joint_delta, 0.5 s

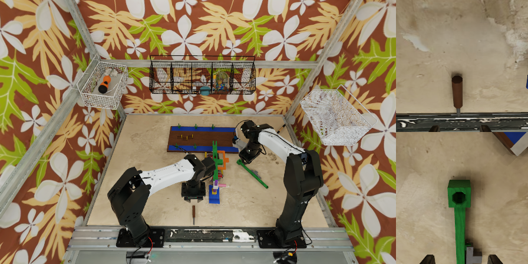R joints 16 110 87 -66 0 -25, 349 -202 75, 0 0 -100, 65 -76 0, 42. L joints -52 96 68 -69 11 -52, 139 76 77, -24 -2 -97, 2 -100 2, 34. Camera -109 64 874, 63 0 -78, 0 -100 1

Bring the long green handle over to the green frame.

R500501493508499501501 L501504503491502496499
